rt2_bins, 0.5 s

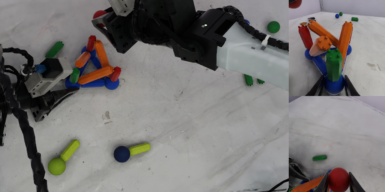R 394 67 128, 53 51 -68, 69 -72 0, 33. L 300 125 25, 35 -91 -24, -93 -36 0, 33. Camera 3 201 728, 34 -30 -89, -11 -95 27

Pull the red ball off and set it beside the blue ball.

0 129 128 129 127 127 128 255 128 128 128 128 128 128 255
